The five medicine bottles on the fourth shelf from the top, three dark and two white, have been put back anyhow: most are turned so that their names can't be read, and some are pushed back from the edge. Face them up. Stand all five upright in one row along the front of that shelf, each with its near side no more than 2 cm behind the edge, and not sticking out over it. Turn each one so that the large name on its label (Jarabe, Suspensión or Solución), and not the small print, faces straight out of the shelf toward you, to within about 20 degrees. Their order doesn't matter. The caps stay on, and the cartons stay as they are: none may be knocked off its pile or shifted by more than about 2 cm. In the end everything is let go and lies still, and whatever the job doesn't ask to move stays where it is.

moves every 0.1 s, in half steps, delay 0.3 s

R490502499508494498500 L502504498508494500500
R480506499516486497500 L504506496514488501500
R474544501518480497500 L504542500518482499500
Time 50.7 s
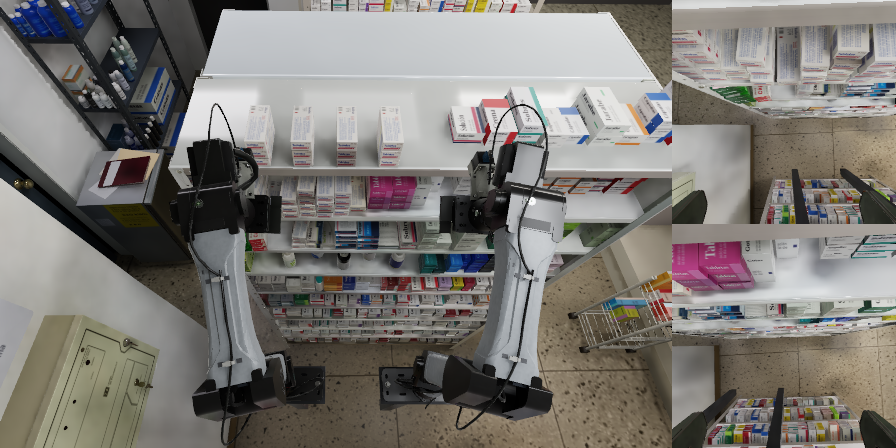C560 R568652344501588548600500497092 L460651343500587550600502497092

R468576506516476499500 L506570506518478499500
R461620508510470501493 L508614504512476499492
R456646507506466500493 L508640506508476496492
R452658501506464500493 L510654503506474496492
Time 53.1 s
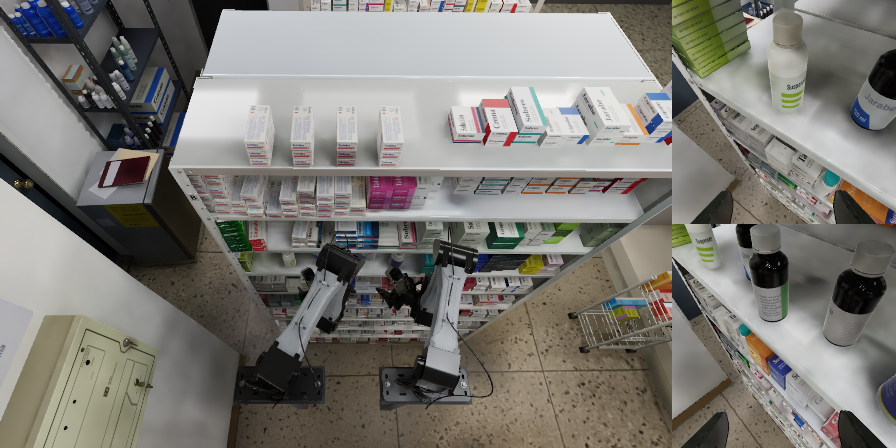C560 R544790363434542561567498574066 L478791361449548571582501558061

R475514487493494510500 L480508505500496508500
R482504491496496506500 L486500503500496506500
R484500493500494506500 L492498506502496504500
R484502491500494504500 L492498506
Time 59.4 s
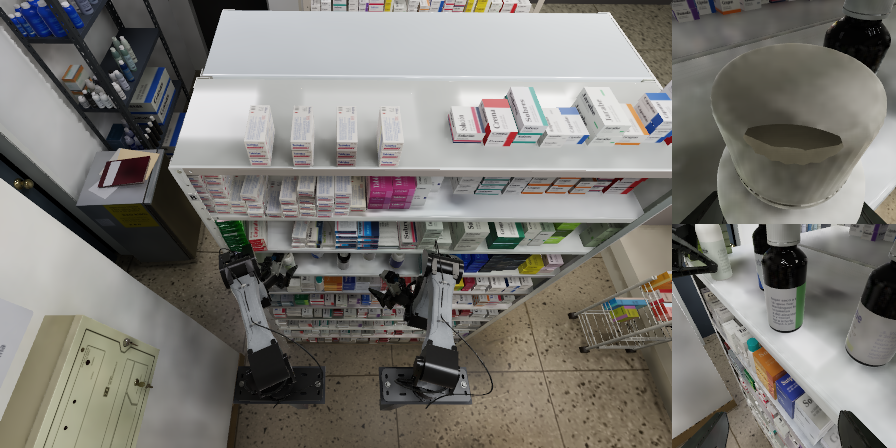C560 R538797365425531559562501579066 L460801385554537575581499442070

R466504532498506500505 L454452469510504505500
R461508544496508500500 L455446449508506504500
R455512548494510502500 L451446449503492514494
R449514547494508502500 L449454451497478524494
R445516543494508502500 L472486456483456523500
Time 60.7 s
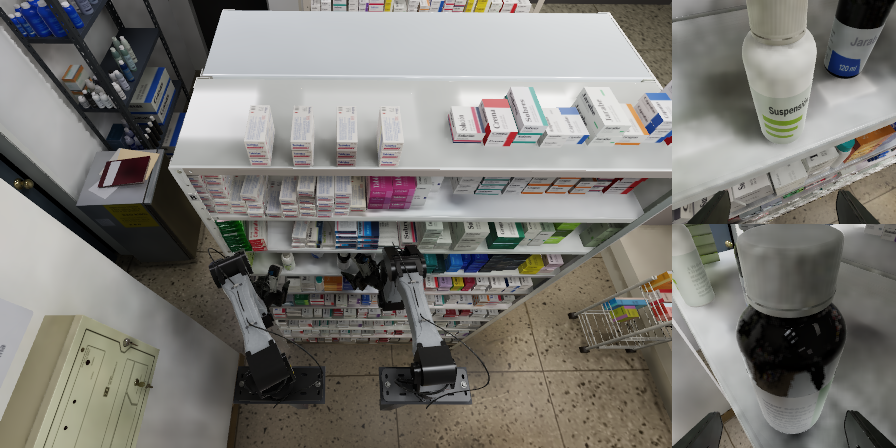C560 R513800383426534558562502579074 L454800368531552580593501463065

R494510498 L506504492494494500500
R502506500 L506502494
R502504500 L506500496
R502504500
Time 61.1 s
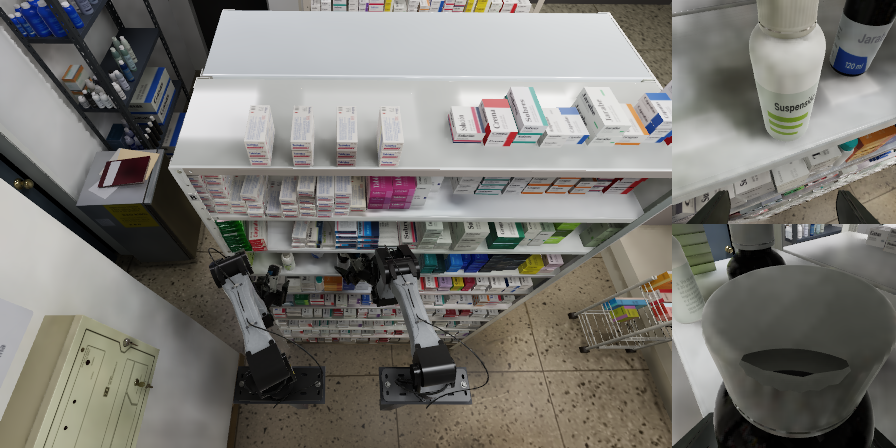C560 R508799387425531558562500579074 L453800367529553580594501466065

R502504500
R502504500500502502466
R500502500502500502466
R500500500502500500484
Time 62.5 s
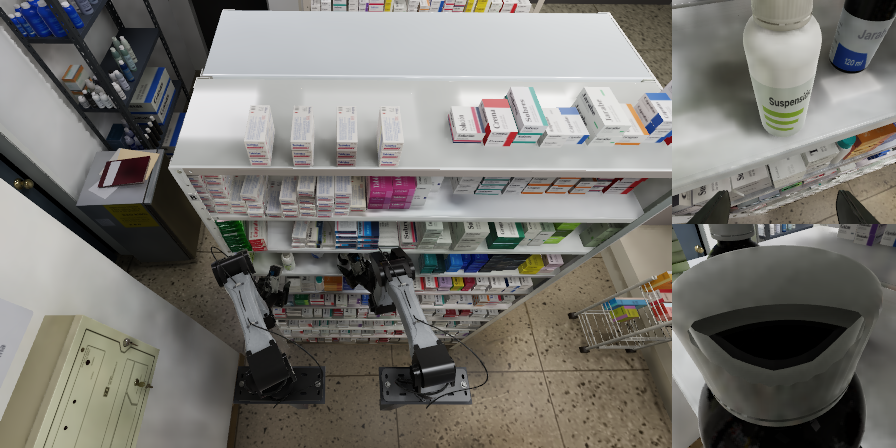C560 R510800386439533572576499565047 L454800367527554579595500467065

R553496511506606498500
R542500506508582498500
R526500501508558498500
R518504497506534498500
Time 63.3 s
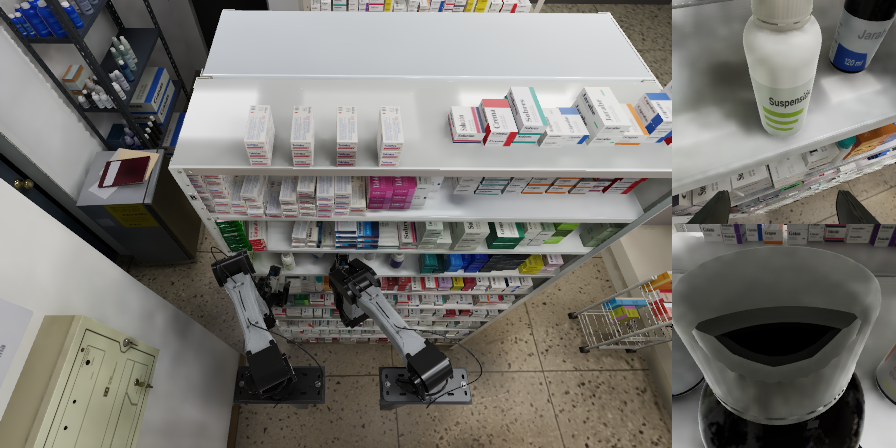C560 R509800386499532595600498502047 L454800367527554579595500467065

R499494510500500498530
R489482517500482500516
R479472523500464502500
R467472512496436502500
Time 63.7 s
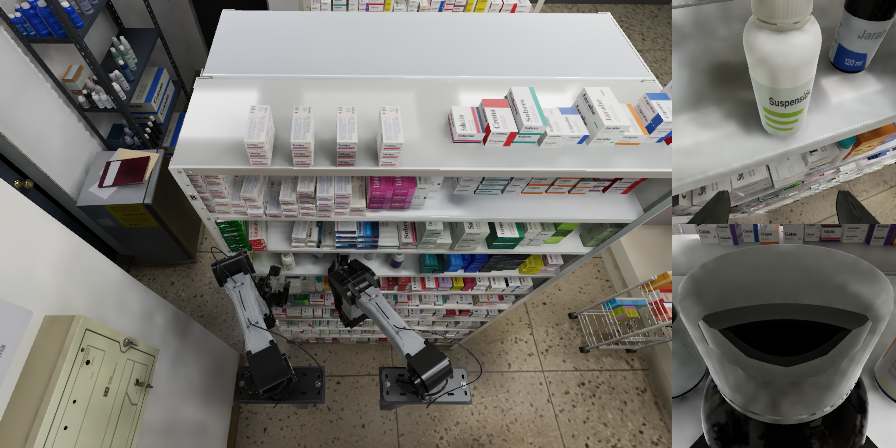C560 R510800386500532595600499500068 L454800367527554579595500467065

R462468506496418500500
R458460504502408500500
R454450503508402500500
R462464496512406503500
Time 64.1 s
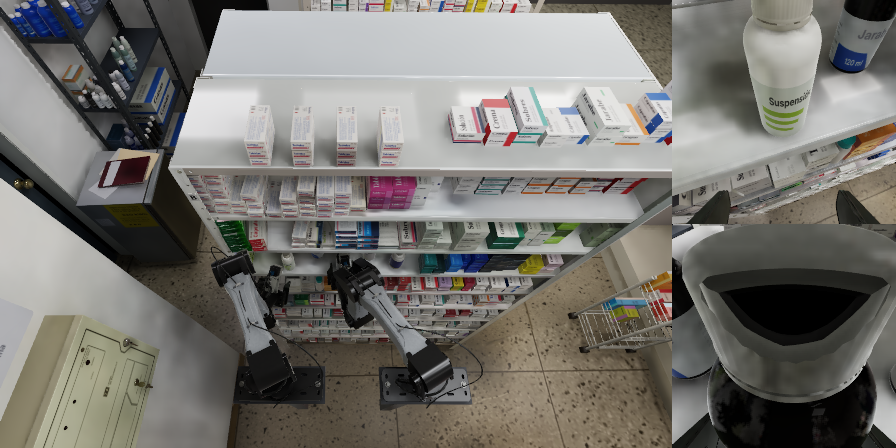C560 R509802385484535592599500517076 L454800367527554579595500467065

R471480484512410505500
R479462509516432505500
R490440531522454505500
R500442538520476503500
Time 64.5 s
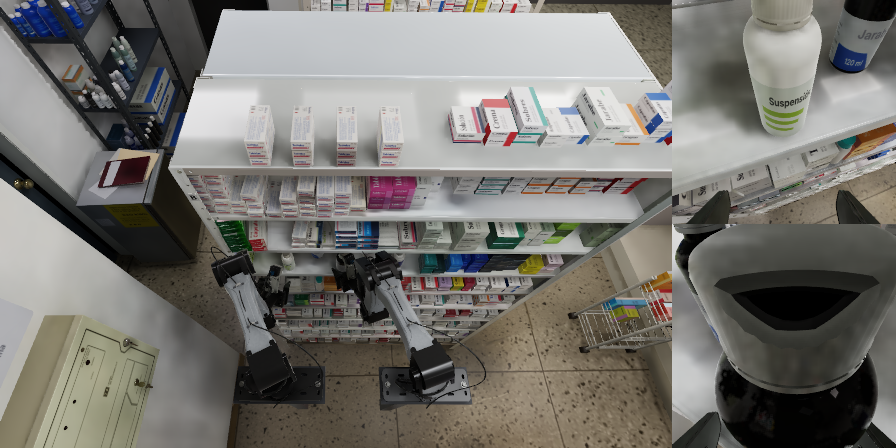C560 R508801384449537578584503554076 L454800367527554579595500467065

R507440550518490501500
R500466530510498501500
R494490508506500500500
R494492506
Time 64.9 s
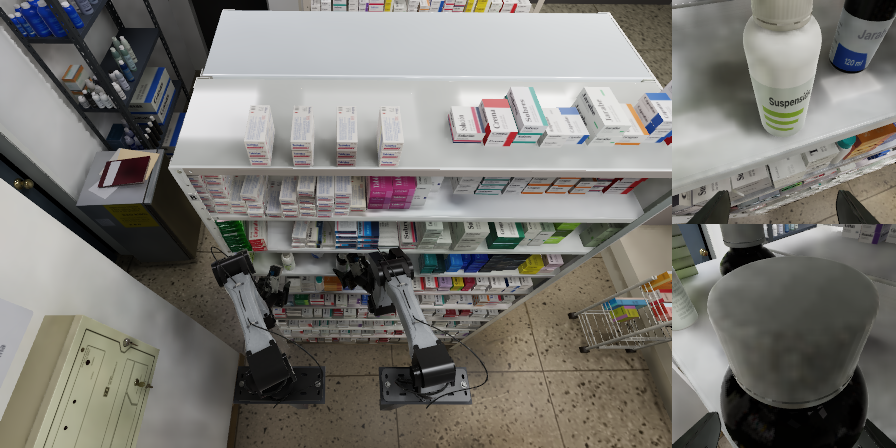C560 R508799384434532568572502569076 L454800367527554579595500467065

R500494508
R500498504
R498498504
hold
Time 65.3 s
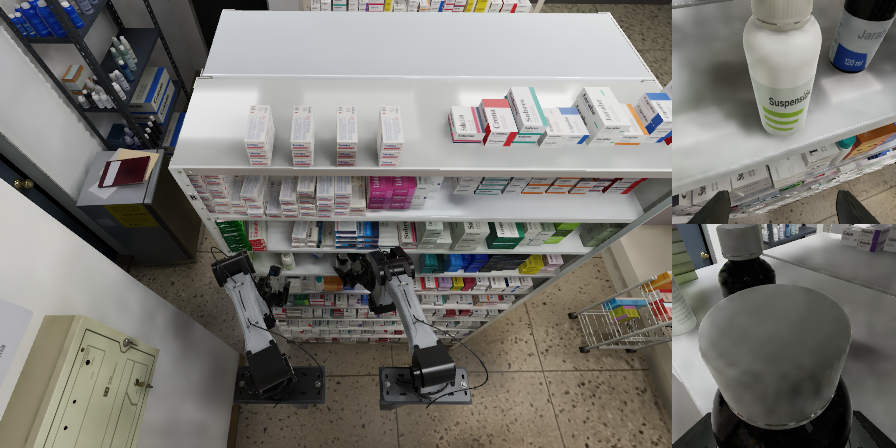C560 R508798386433531568572501570076 L454800367527554579595500467065

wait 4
R500506500
R502514498498500498500
R498516498
R494516498
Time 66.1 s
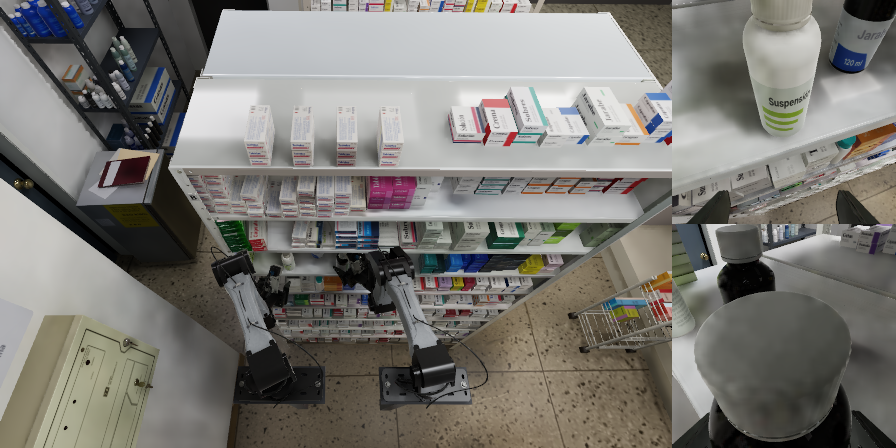C560 R508798386433530568572501570076 L454800367527554579595500467065

R496510500
R498508498
R502506498
R502506500
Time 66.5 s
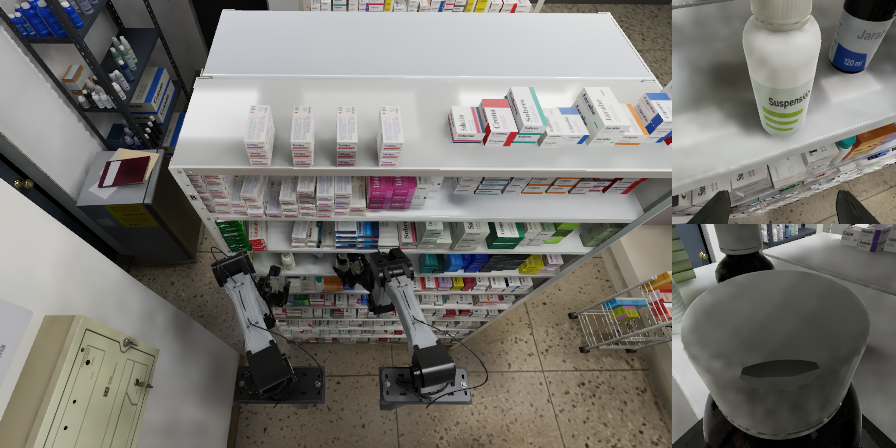C560 R507799386434530568572501570076 L454800367527554579595500467065

R502506500
R502506498
R502502498500500498464
R500502498500500500464
R500502498500500500483
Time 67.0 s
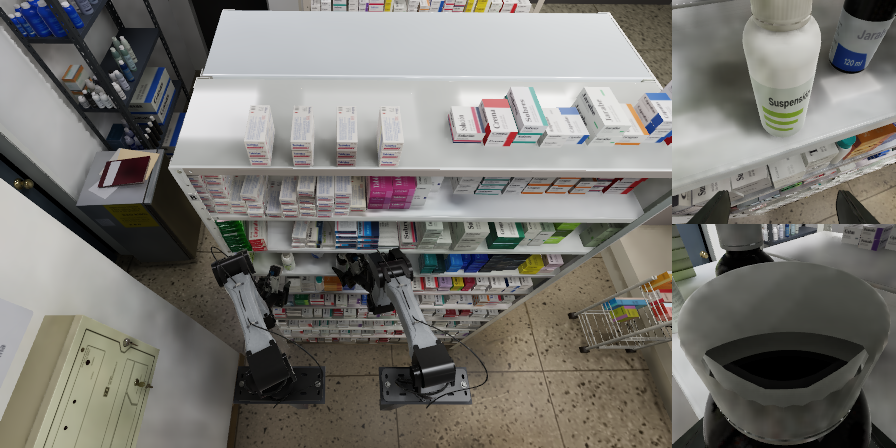C560 R507800386434531568572501570076 L454800367527554579595500467065

R500502498500500500494
R500502498500500500494
R500502498500500500494
R509482517502520498504
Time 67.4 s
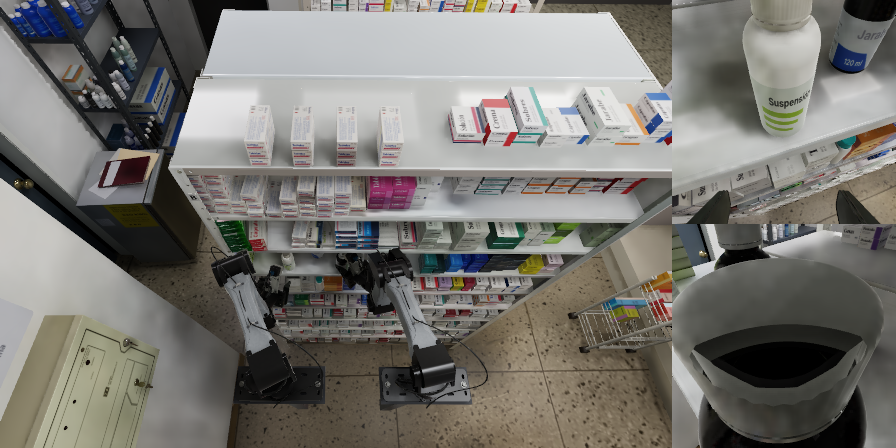C560 R507800386434531568572501569047 L454800367527554579595500467065

R516462533502540498500
R532462534500568498500
R544460543498590500500
R548474531500600502500
R555488519502606504500
R555492511506606502500
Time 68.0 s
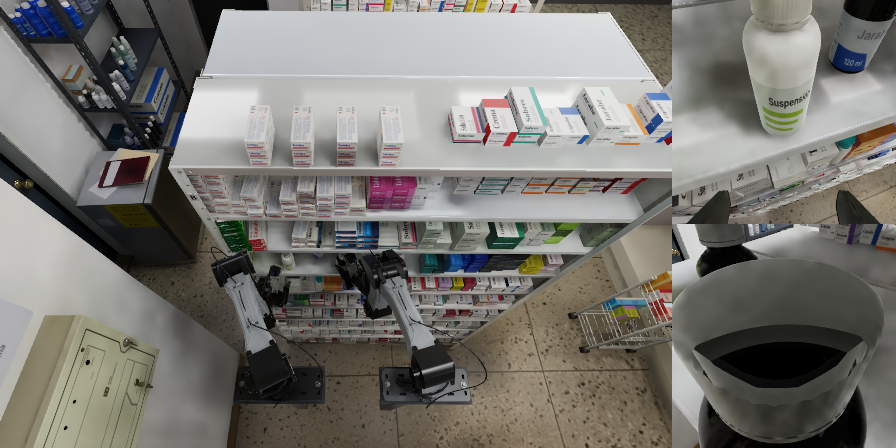C560 R508800385447534578583499556047 L454800367527554579595500467065

R558496503508606500500
R545478513510602503500
R533460518512598507500
R528476504510576503500
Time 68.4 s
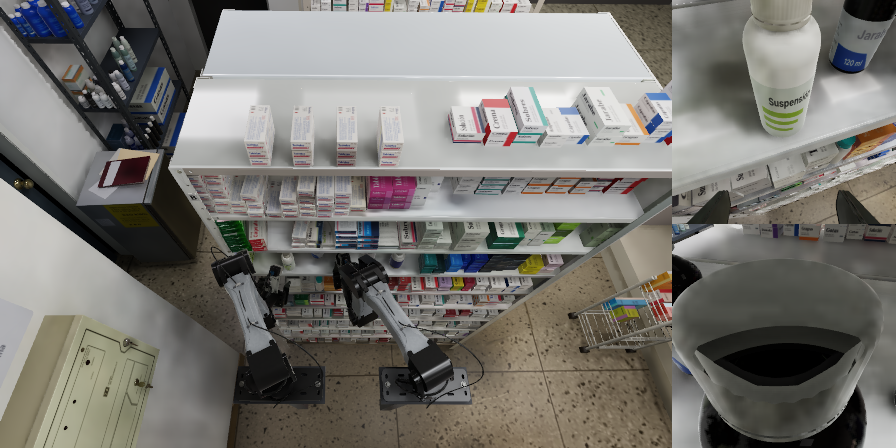C560 R509800386485534593599498517047 L454800367527554579595500467065

R527496490510552503500
R521502489510530505500
R510504495508516504500
R508502498506508502500
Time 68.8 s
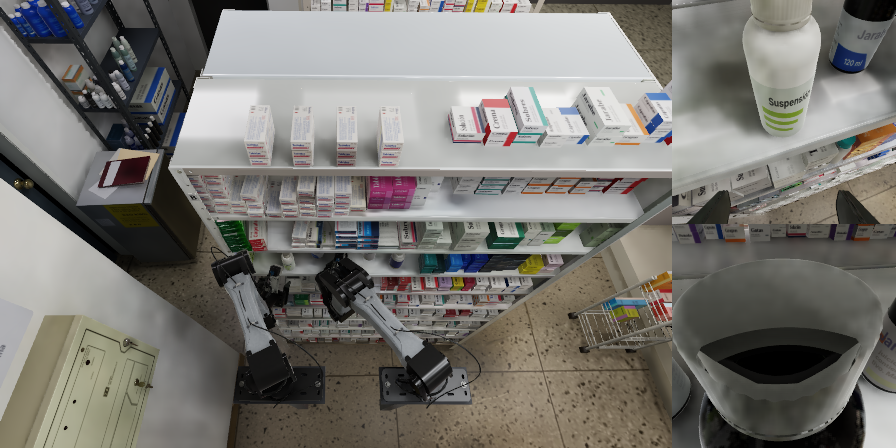C560 R509799387522534592598496478047 L454800367527554579595500467065

R504498500504506502500
R502496502502502502530
R498492506502500502530
R489484517500482506517
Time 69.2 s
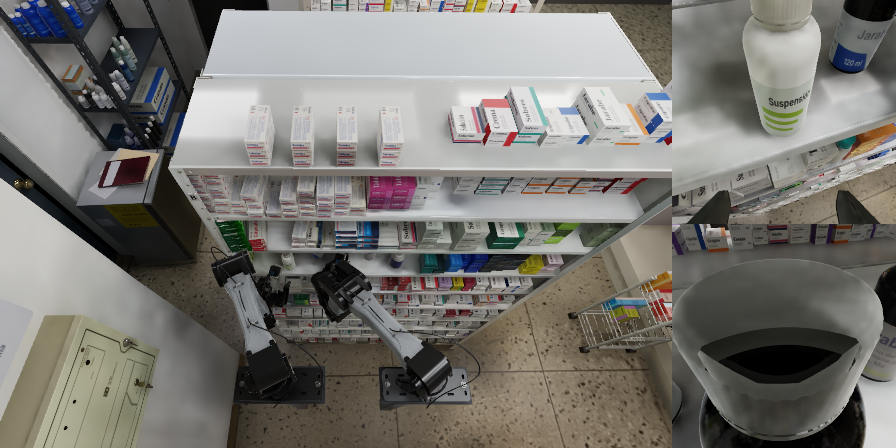C560 R510800387528530591596498471047 L454800367527554579595500467065

R478476529498464508500
R477492509494434502500
R476504495494414498500
R466490498496402494500
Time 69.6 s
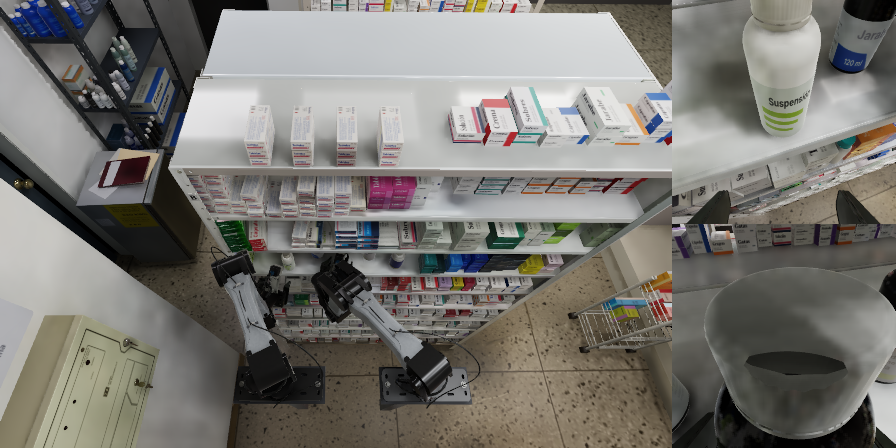C560 R508799387524530592597501475076 L454800367527554579595500467065

R454482499496396492500
R456482492498394492500
R459476488502394496500
R465484480506400502500
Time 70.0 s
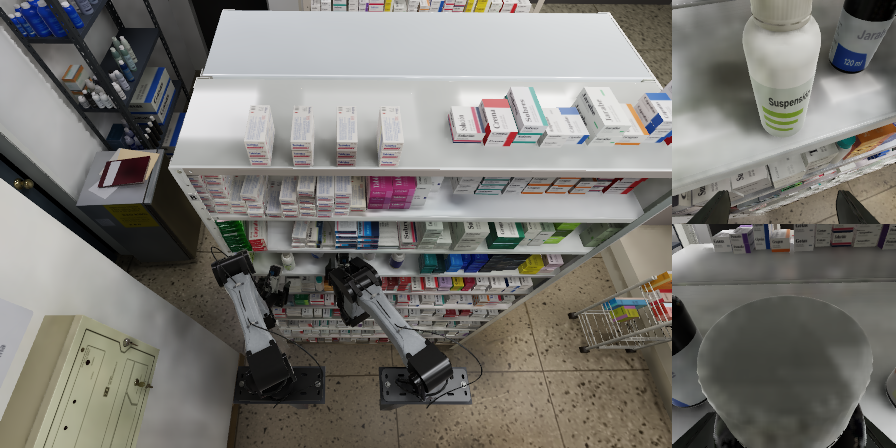C560 R508798387489532594599502511076 L454800367527554579595500467065

R472496470508404506500
R483496483510428507500
R496496492512450507500
R502494496508472504500
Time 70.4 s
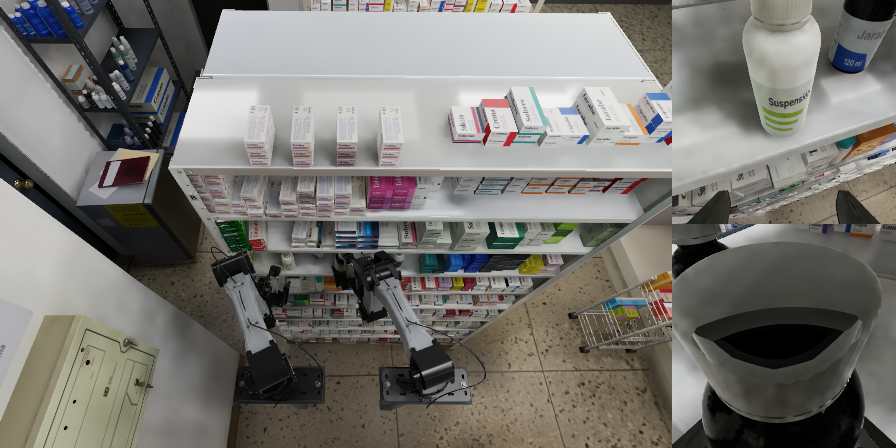C560 R508800385451536579585502552076 L454800367527554579595500467065

R508492502506488502500
R505486510504496500464
R505484516504500500464
R508466531504522500483
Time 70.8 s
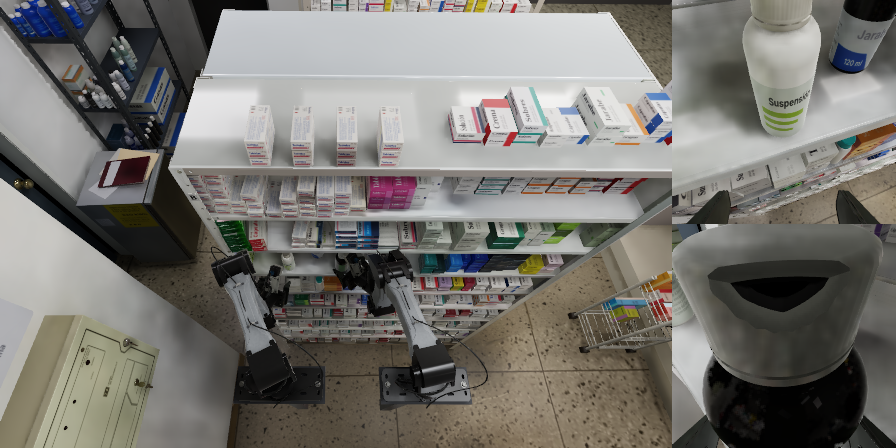C560 R508801385434532568572502569076 L454800367527554579595500467065

R509450545506542498494
R527450548502572498494
R535450550500590498494
R544466539502600502504
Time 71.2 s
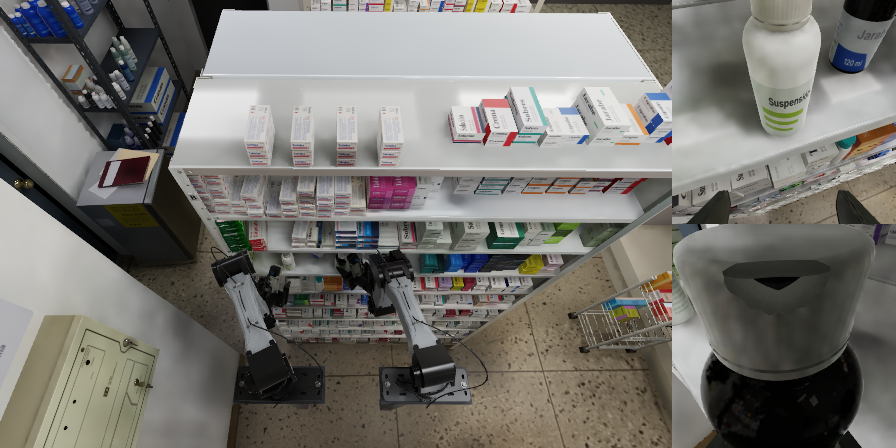C560 R509801385436532570574500567047 L454800367527554579595500467065

R551480527506606504500
R553484517510606505500
R551486511512606503500
R541470516514602505500
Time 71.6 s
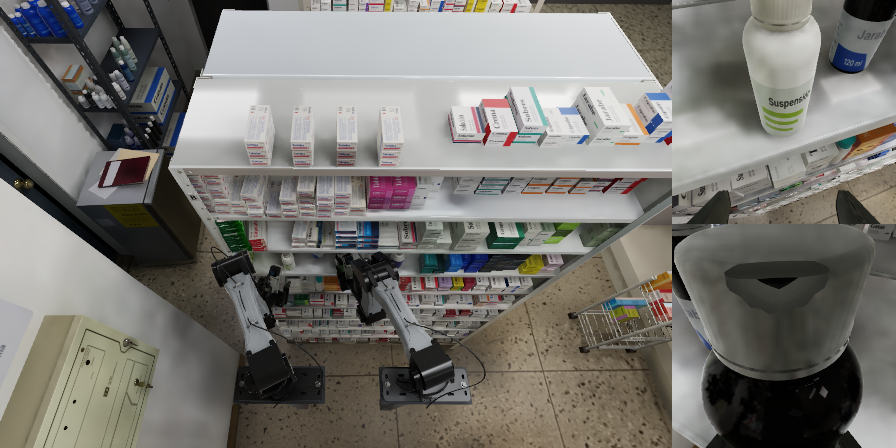C560 R509801385465537586592498538047 L454800367527554579595500467065

R529452522516598507500
R526468509514576505500
R524486495514554503500
R518492495514532505500
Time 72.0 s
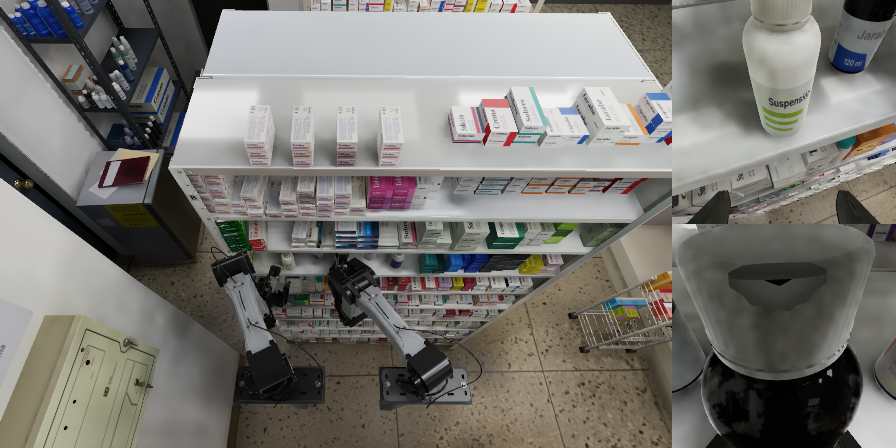C560 R509801386506535594600496495047 L454800367527554579595500467065

R506494500512516507500
R502490504508510506500
R500488506506506504500
R498490506504504504530
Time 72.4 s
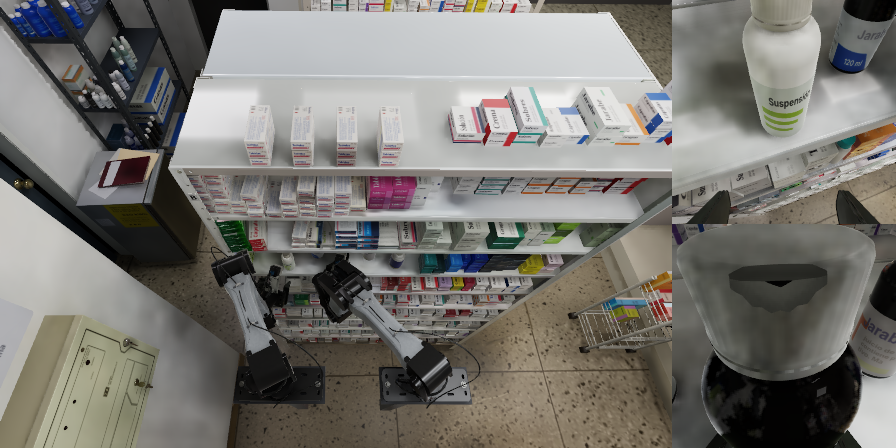C560 R510801386527532591596496473047 L454800367527554579595500467065

R496492504504502502530
R496492504504502502517
R496492504
R498492504
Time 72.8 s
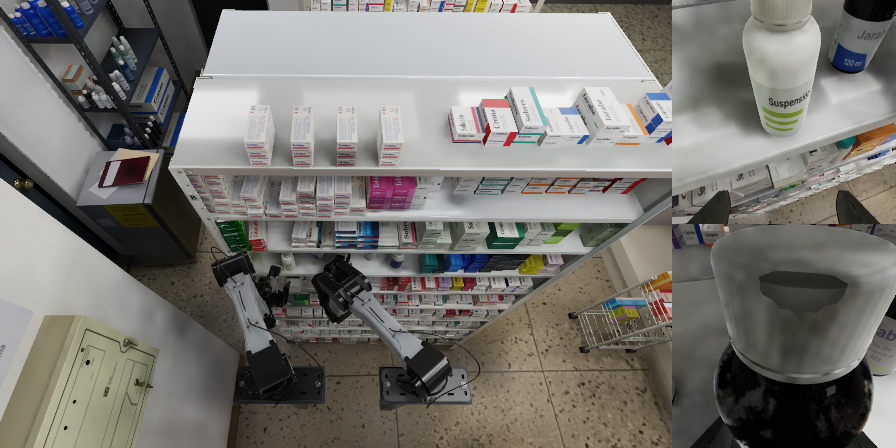C560 R510801386528532591596497471067 L454800367527554579595500467065

R498492504
R498494502
R498494502
R500496502
R500496502
hold
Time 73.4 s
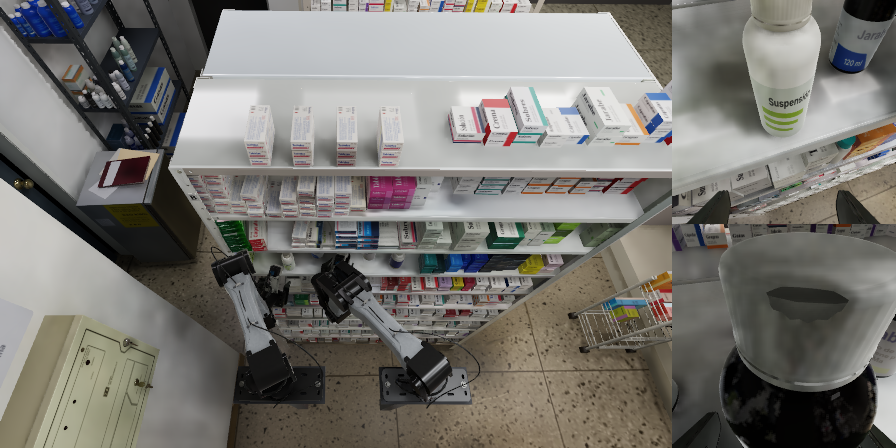C560 R510801386528531591596497471076 L454800367527554579595500467065

hold
hold
hold
R482478493502500504500
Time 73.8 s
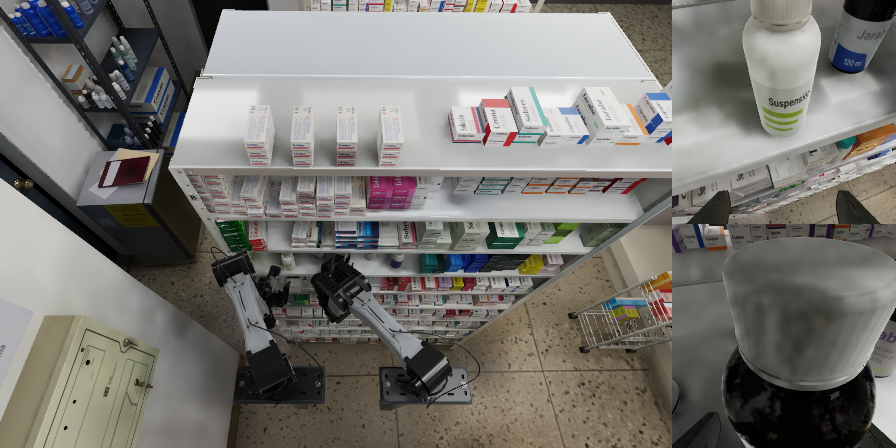C560 R510800386529531591596498471076 L454800367527554579595500467065

R465456486504502508500
R472450460503504510488
R483438453507506512488
R518444463497490514494
R550460473487472511500
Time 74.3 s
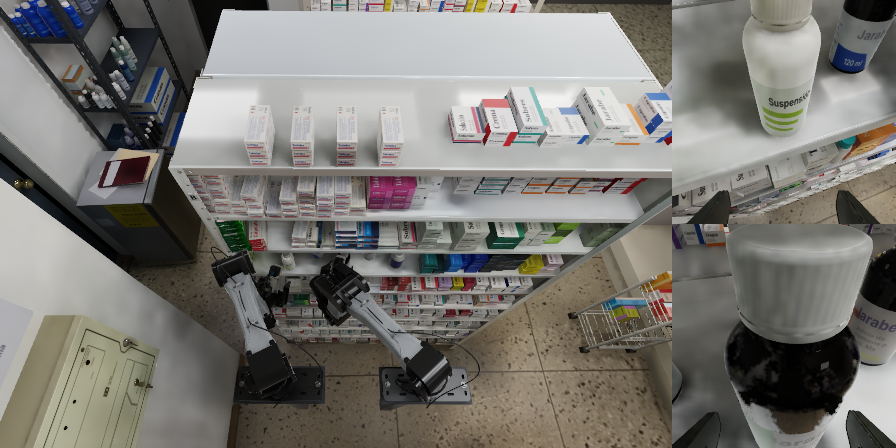C560 R509800382528532590596498471073 L454800367527554579595500467065

R579500478474464503500
R601538480466464494500
R589542491473478490500
R572544496478488491500
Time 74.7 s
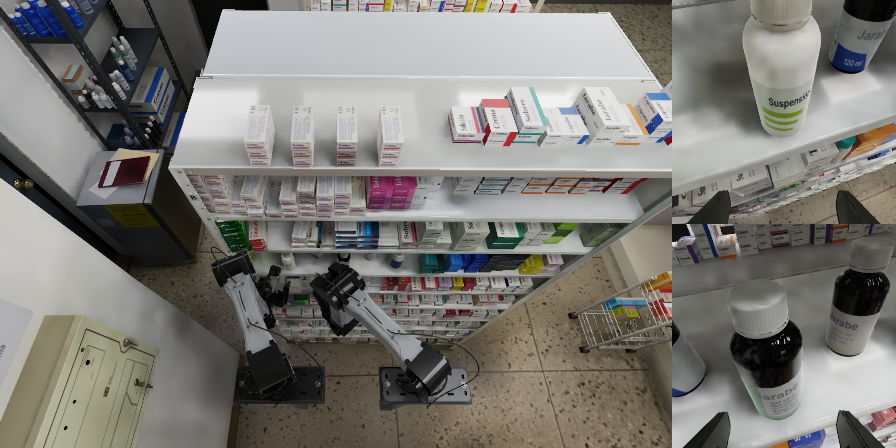C560 R513793374521533592597506476065 L454800367527554579595500467065

R541536492482492491500
R515522491488492495500
R502512494492492498500
R504512494492492496500
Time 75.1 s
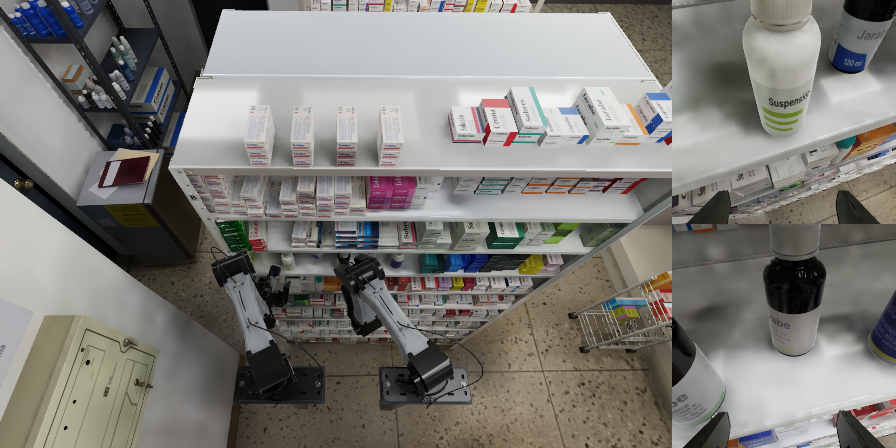C560 R529797374518542589598502479065 L454800367527554579595500467065

R506510494492494496500
R506510494492494496500
R508510492494496498500
R506508492
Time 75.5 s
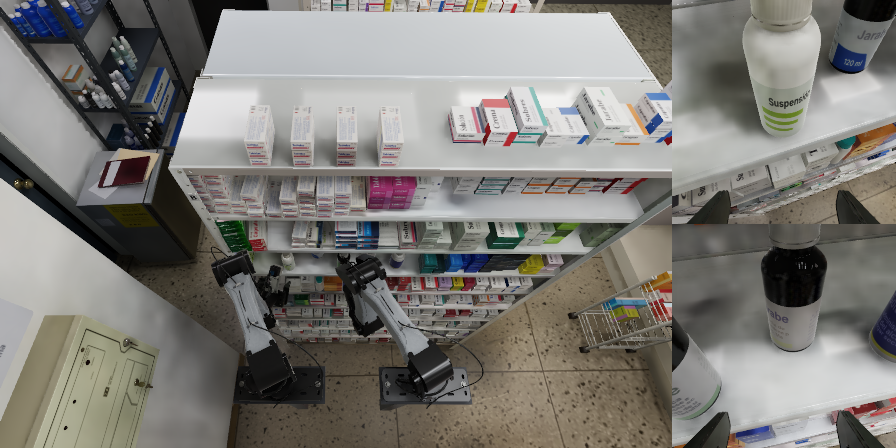C560 R529798374516543589598501481065 L454800367527554579595500467065

R504506492
R502504494
R502502496
hold
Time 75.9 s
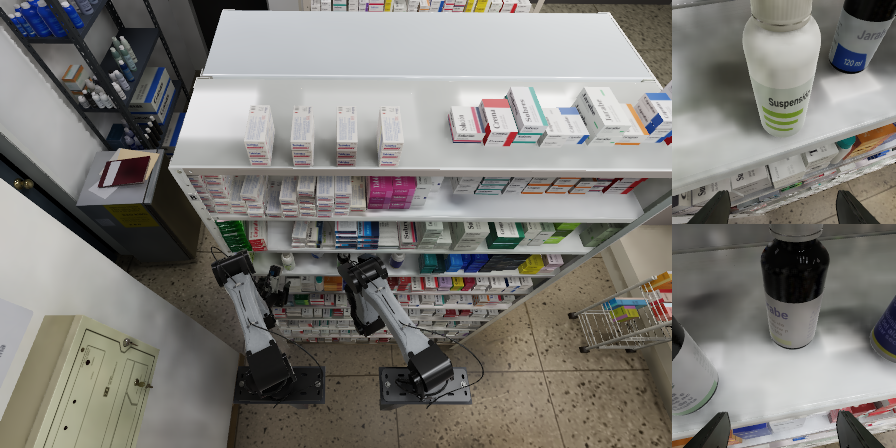C560 R529799374515545588599500483065 L454800367527554579595500467065

hold
hold
R507500512502500498510
R513498525504498498510
R515498549508496496505
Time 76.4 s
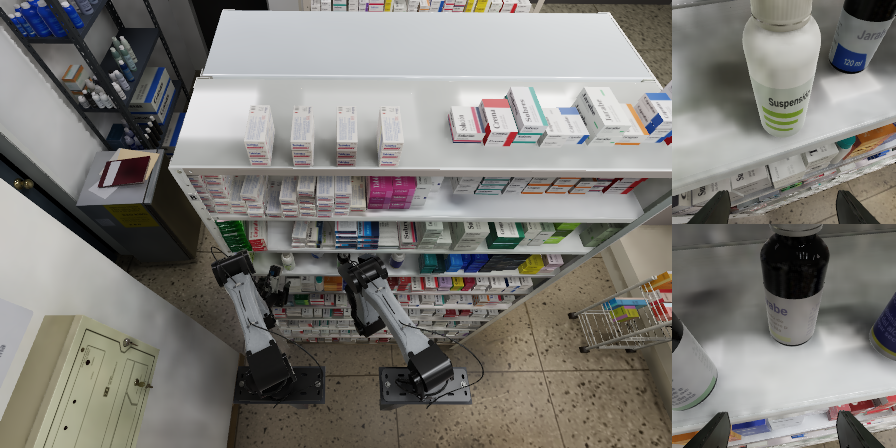C560 R530799373515546588599500484065 L454800367527554579595500467065

R508494571514494497500
R505494588516494497500
R505498590516494497500
R507498587514496497500
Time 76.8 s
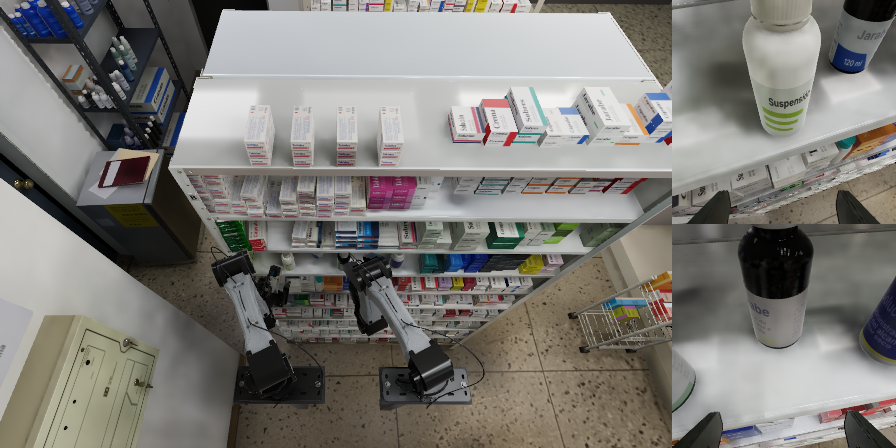C560 R533801376516545588598498483074 L454800367527554579595500467065

R505498582514496497500
R502492568514498499500
R503490552516498501500
R500490532510498501500
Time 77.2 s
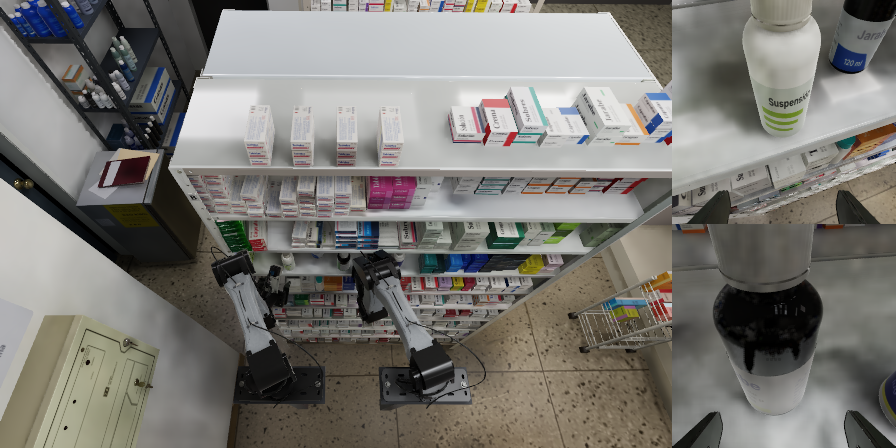C560 R536801389517538591599498483074 L454800367527554579595500467065

R497494518506498500500
R493490514
R493490514506498502500
R493490514
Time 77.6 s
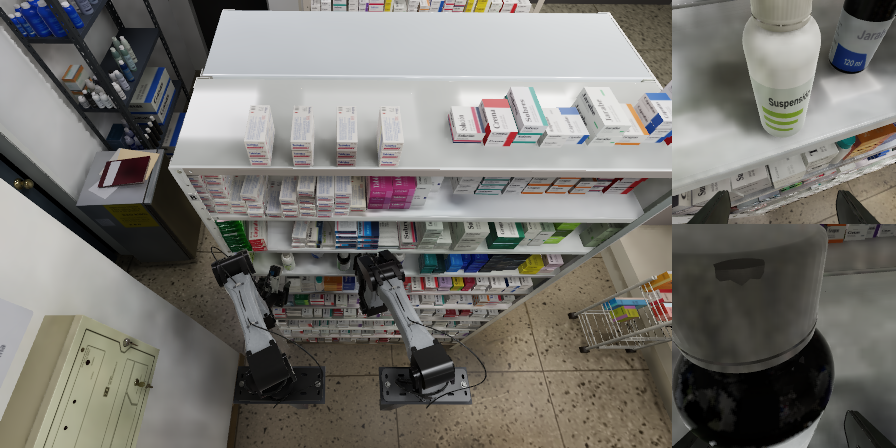C560 R538801396517533593598498483074 L454800367527554579595500467065

R493490514
R495490512504500502466
R498492508504500502466
R498494504502500500484
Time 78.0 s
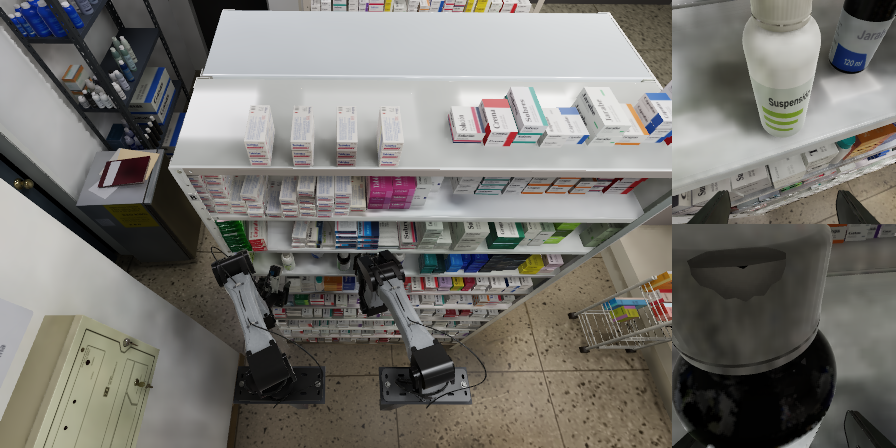C560 R537801396517533593599498483074 L454800367527554579595500467065

R500494504502502500494
R500496504502502500494
R500494504502502500494
R477474509504480502504
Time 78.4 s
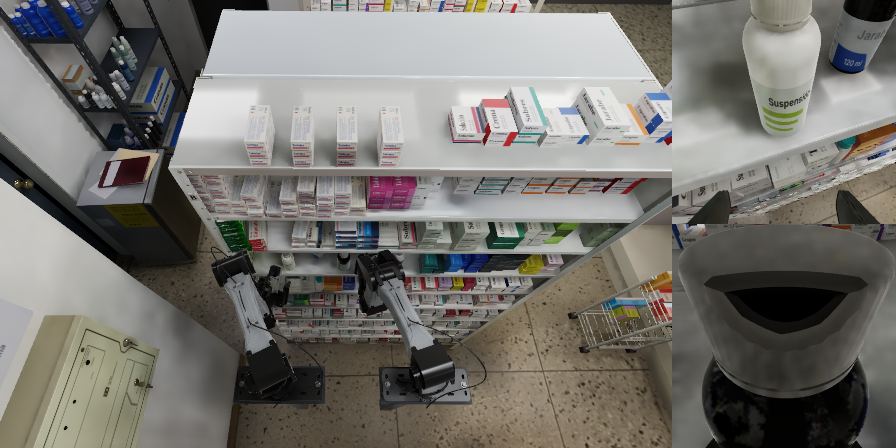C560 R537801397516532593599499484047 L454800367528554579594500467065

R457452512504458504500
R440456491498424502500
R425454484496400502500
R424474460496386502500
R424496436498380504500
